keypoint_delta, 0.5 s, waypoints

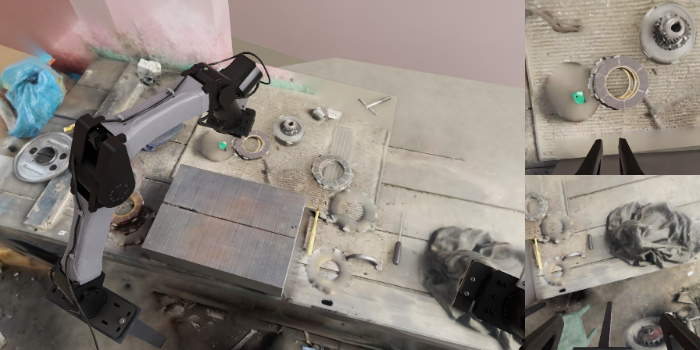R 338 538 126, 21 88 43, 89 2 -46, 92. L -62 722 575, 12 94 32, 94 0 -35, 17. Camera 861, 0 85 52, 100 0 0

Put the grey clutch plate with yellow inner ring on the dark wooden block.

R500500500 L572534516494493523502491518
